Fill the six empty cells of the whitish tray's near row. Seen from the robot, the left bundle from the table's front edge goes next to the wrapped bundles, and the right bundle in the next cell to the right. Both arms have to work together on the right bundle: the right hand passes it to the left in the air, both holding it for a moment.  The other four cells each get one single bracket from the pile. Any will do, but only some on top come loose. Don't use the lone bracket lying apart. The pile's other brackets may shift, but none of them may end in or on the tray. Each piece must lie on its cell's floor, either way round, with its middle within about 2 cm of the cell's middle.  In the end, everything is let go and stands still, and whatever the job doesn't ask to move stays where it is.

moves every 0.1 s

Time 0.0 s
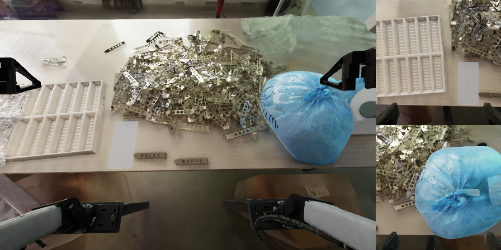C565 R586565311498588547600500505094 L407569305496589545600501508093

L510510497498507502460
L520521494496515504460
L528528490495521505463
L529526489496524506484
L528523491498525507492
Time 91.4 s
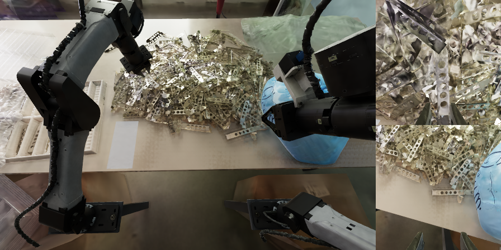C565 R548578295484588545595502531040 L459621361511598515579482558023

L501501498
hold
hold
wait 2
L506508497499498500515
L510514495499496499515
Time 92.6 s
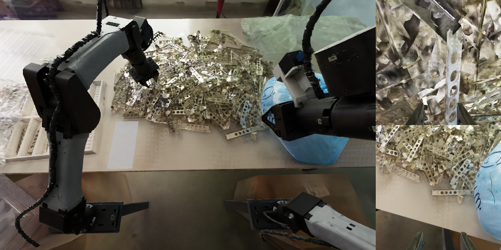C565 R548578295484588545595502531040 L463631357510599509577486563037

L503495508505499499500
L501495508505499499500
L501496506504499499500
L501498506503499499500
L500498505
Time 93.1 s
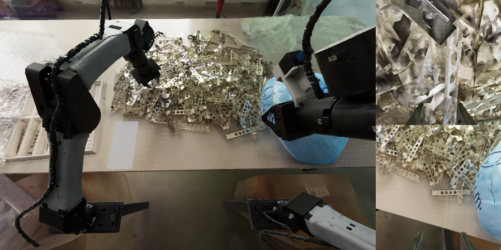C565 R548578295484588545595502531040 L465633358512599511576484563037

L500495504
L500495504
L500495504
L500496504
L500496504
L500496504
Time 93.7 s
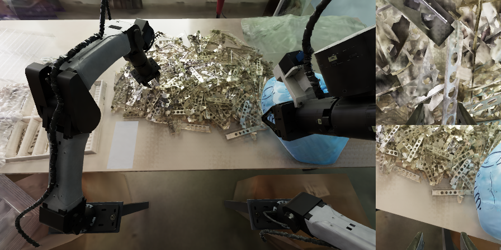C565 R548578295484588545595502531040 L465633359512599512576483563037

L500496503
L500496502
L500496502
L500496502
L500497501
L499496502
L500497501
L500497501
L500497501
L499497501
L500497501
L500497501501500500471
L500497501501500500471
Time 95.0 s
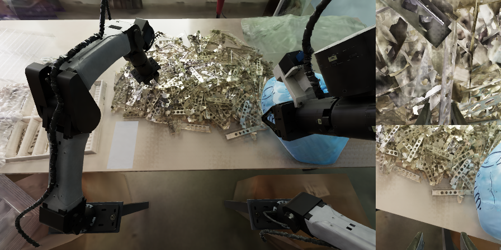C565 R548578295484588545595502531040 L465633359512598513576482563017

L499497500501500500484
L499498498
L499498498
L500498498
L499498498
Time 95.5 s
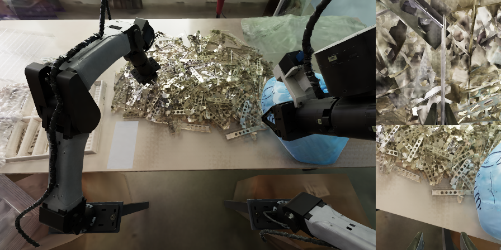C565 R548578295484588545595502531040 L465633359512598514576482563010

L499498498
L499498498
L500498499
L500498499
L500498500
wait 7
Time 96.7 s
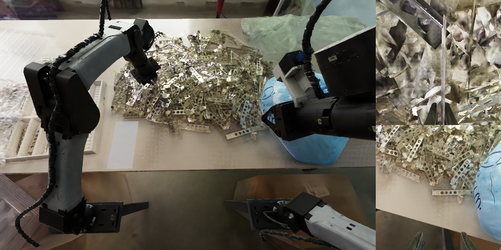C565 R548578295484588545595502531040 L465633360512598514576482563010

L501498500500500500533
L501498500500500500533
L501500501500500500519
L501505502
L500509501
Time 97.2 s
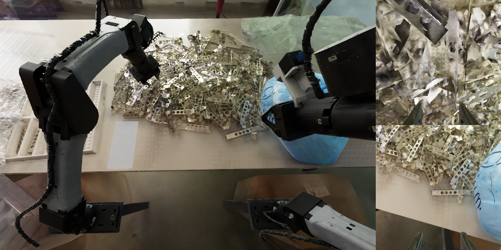C565 R548578295484588545595502531040 L465630359512598514576481563041

L500510501
L500509501
L500509501
L500509501
L500509501
L500509501
L500508500
L500506500
L500502500
hold
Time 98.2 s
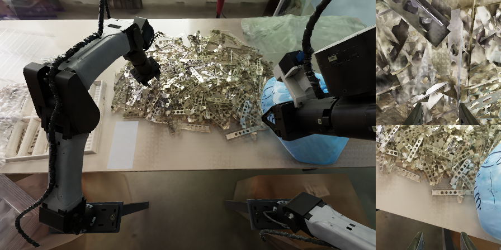C565 R548578295484588545595502531040 L465632359512598513576482563041

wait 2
L500480500
L500460500
L506464493500509501500
L510481480497517504500
L512503468493524507500
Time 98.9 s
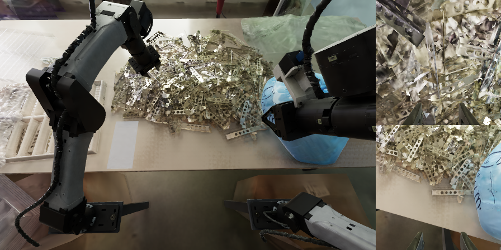C565 R548578295484588545595502531040 L467622361513598517580479557041

L517504468494528507500
L518502472496530506500
L517496476499530505500
L516495477499530504500
L515495477499530504500
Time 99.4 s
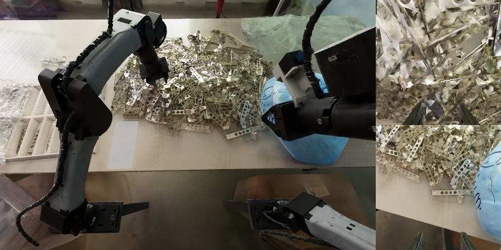C565 R548578295484588545595502531040 L474626352511599507596488527041

L516490478500530504500
L517491478500531504500
L511490483500523503500
L509490485501521503500
L508491487501519502500
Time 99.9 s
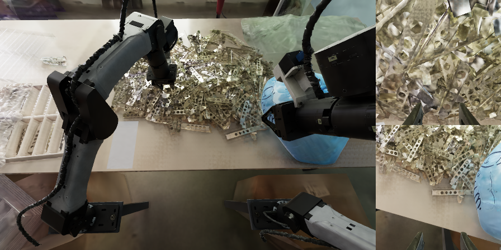C565 R548578295484588545595502531040 L481626346510599504600491497041

L508492487501519503500
L504492489500514502500
L504492489500513502500
L504492490500512502500
L504492491501512502500
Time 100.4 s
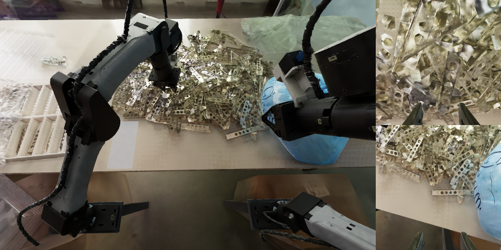C565 R548578295484588545595502531040 L483626343508600503598492482041

L506492491501512502500
L506494490501513503500
L504494492500510502500
L501494494500507502500
L499495497500504501500
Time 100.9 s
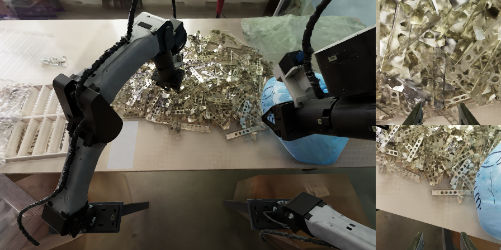C565 R548578295484588545595502531040 L485625341508600503595493471041

L497499496499503502500
L497500496499502502500
L497500496
L498500497
L498500497
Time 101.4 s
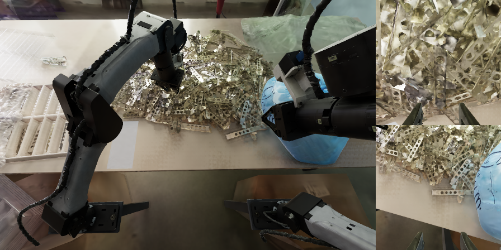C565 R548578295484588545595502531040 L485624341507600503595494470041

L499500497
L499500498
L500498499
L500498499
L501498499
L501497500
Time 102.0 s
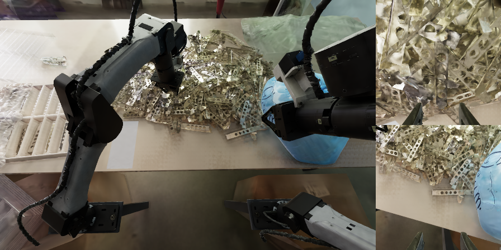C565 R548578295484588545595502531040 L484626340506600501595495469041

L501494502
L501494502
L501494502
L501505501501499497500
L501513501500499495500
L501518499499498494500
L504514503500499492500
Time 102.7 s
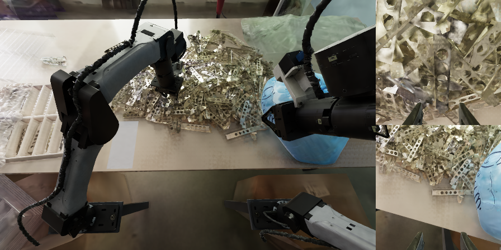C565 R548578295484588545595502531040 L483631337505600498595494469041

L506510506502499493500
L506506507502499494500
L505504506502499495500
L504504504501499496500
L502506502500499497500
